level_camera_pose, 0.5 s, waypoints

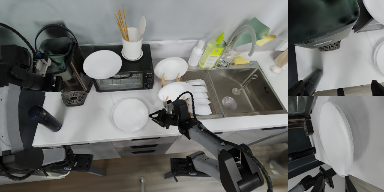R 65 764 321, -78 54 32, 49 84 -22, 30. L -382 551 377, 4 88 47, 100 -2 -3, 93. Camera 863, 2 86 51, 100 -3 0
R516691330422554532549584478030 L405638344504588547600498497093

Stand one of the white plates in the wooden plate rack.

R520695329427562529557578475030
